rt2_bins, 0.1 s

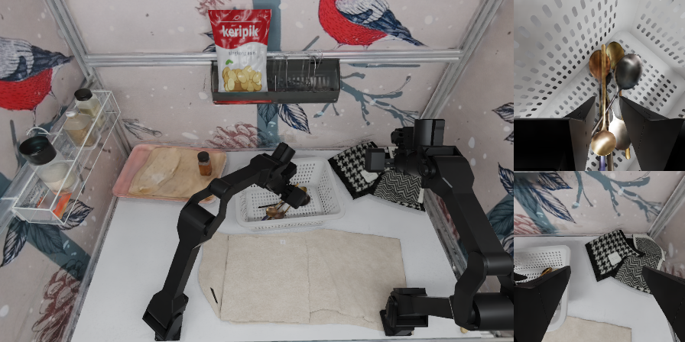R 356 -309 295, 76 -1 -65, -1 -100 0, 86. L 409 -33 63, 28 -34 -90, -69 -72 5, 28. Camera -199 71 899, 65 -1 -76, -2 -100 0

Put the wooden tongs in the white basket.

0 128 128 128 128 128 128 0 128 127 127 128 128 128 171
